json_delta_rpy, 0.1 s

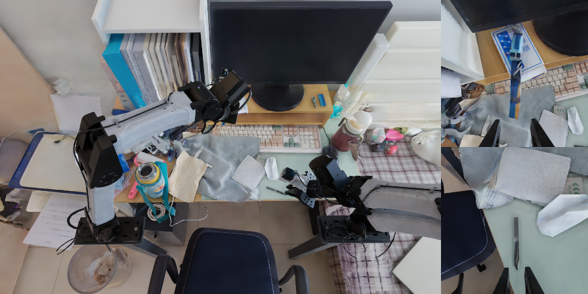R 134 -204 52, 23 56 -79, 92 -39 0, 18. L 336 18 245, 59 -16 -79, -25 -97 0, 33. Camera -153 28 895, 48 1 -88, 0 -100 -1

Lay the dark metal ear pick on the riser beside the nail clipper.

{"right": {"position": {"x": 0.6, "y": 4.1, "z": -5.9}, "rotation": {"roll": -0.3, "pitch": 0.0, "yaw": 0.8}}, "left": {"grip": 0.36}}
